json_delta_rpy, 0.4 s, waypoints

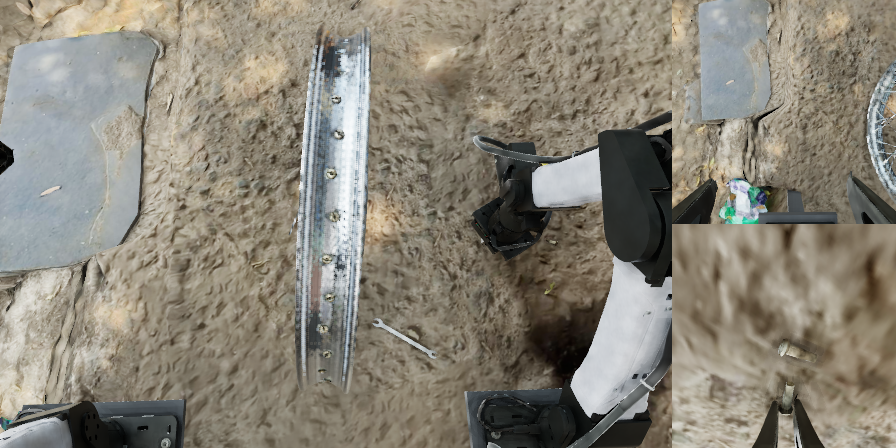R 318 -304 17, 0 0 -100, -87 -50 0, 9. L 279 356 463, 47 -1 -88, -1 -100 1, 92. Camera 60 -1 870, 33 -2 -94, -3 -100 1

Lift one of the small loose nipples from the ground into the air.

{"right": {"position": {"x": -8.1, "y": 13.1, "z": 41.9}, "rotation": {"roll": 4.2, "pitch": -0.9, "yaw": 1.6}, "grip": 0.00}, "left": {"position": {"x": 0.1, "y": 0.0, "z": 0.1}}}
